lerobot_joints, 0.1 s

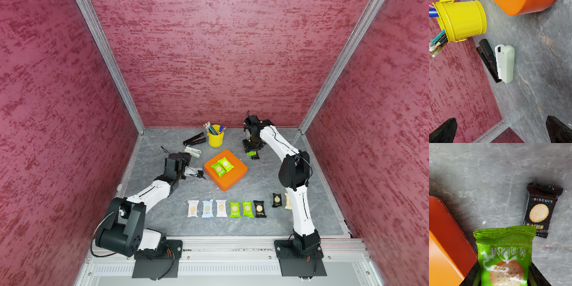R joints 19 135 128 -71 1 6, 478 -140 99, 19 4 -98, 23 -97 0, 40. L joints -15 79 36 10 -3 98, 383 215 127, 82 -15 -55, -50 27 -82, 91. Camera -131 74 893, 64 -1 -77, -1 -100 1
{"right_j1.pos": 19.2, "right_j2.pos": 135.4, "right_j3.pos": 128.1, "right_j4.pos": -71.5, "right_j5.pos": 1.0, "right_j6.pos": 6.2, "right_grip.pos": 43, "left_j1.pos": -14.8, "left_j2.pos": 78.8, "left_j3.pos": 36.0, "left_j4.pos": 9.6, "left_j5.pos": -3.4, "left_j6.pos": 97.5, "left_grip.pos": 99}

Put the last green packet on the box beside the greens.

{"right_j1.pos": 19.3, "right_j2.pos": 134.0, "right_j3.pos": 129.5, "right_j4.pos": -72.1, "right_j5.pos": 1.2, "right_j6.pos": 6.2, "right_grip.pos": 41, "left_j1.pos": -14.8, "left_j2.pos": 78.8, "left_j3.pos": 36.0, "left_j4.pos": 9.6, "left_j5.pos": -3.4, "left_j6.pos": 97.5, "left_grip.pos": 100}
